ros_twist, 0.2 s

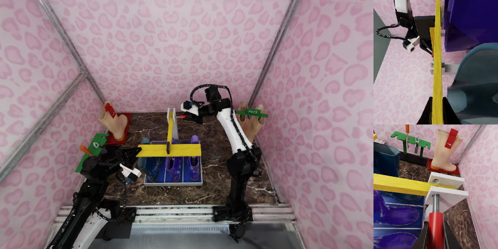R 404 -66 318, 16 85 -49, 96 -2 28, 21. L 219 150 295, 59 -81 1, 3 0 -100, 13. Camera -112 -82 889, 63 1 -78, -1 -100 -2

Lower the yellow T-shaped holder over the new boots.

right_twist: {linear: {x: 0.000, y: 0.065, z: -0.001}, angular: {x: 0.00, y: 0.00, z: 0.00}}
right_gripper: {position: 0.000}
left_twist: {linear: {x: 0.003, y: 0.000, z: 0.001}, angular: {x: 0.00, y: 0.00, z: 0.03}}
left_gripper: {position: 0.012}
